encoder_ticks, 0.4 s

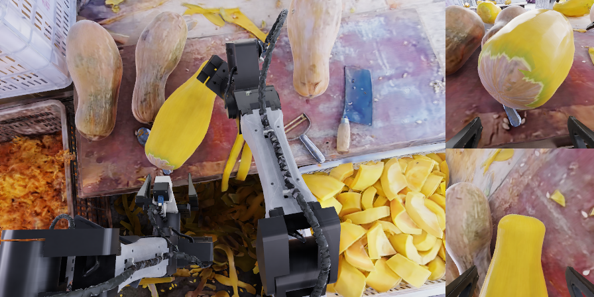R joints 34 130 107 -28 -11 47, 466 139 426, 40 50 -77, -2 -83 -56, 93. L joints -64 97 18 -16 -74 -93, 211 155 365, 86 44 -27, 45 -89 -3, 93. Camera 154 -5 1078, 24 10 -96, 42 -91 1
2440,3526,3265,1725,1924,2582,93,1315,3151,2257,1868,1203,991,93

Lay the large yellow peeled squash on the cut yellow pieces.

2452,3610,3328,1749,1935,2592,93,1411,3200,2165,2354,1221,1327,93
